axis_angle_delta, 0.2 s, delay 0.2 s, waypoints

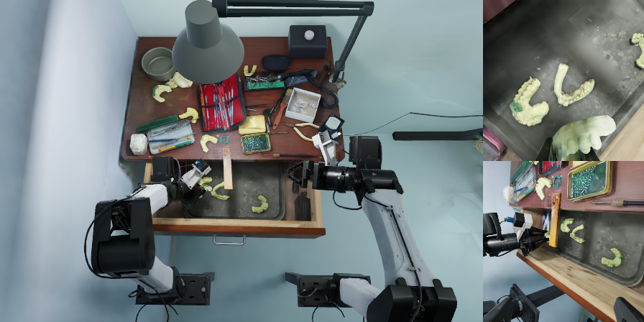R 299 -115 155, 26 71 -65, 14 -69 -71, 85. L 302 178 -44, 26 -45 -86, -69 -70 16, 23. Camera 72 25 916, 33 2 -94, 1 -100 -1

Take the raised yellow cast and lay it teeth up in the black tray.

right position: -1.8 -8.5 1.5; rotation: -0.96 -0.27 0.12 26.9; gripper: 8.5
left position: -1.1 1.8 -4.5; rotation: 0.85 0.53 0.03 20.1; gripper: 0.0
